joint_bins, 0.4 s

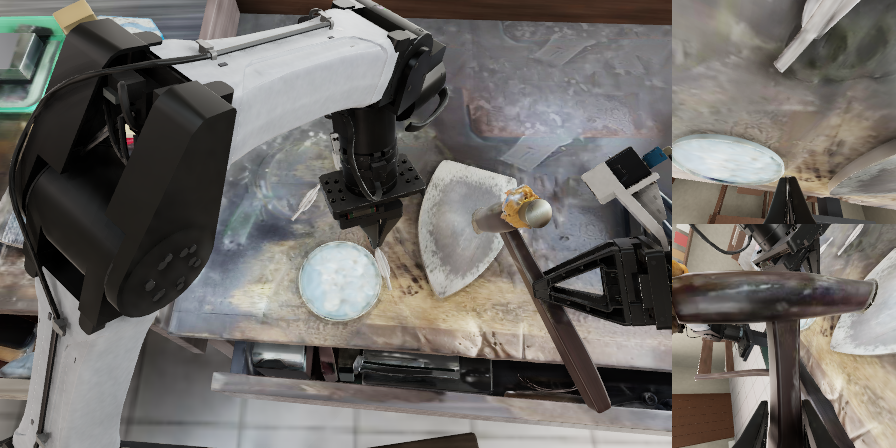R joints -21 100 50 -81 -58 -73, 205 -176 121, -2 91 -40, 47 -35 -81, 25. L joints -36 132 103 -75 17 -56, 283 -13 34, -35 -9 -93, 36 -93 -4, 3. Camera 56 -3 570, 41 6 -91, 7 -100 -4

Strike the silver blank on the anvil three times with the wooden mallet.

128 128 129 128 128 128 0 133 117 101 139 124 149 0
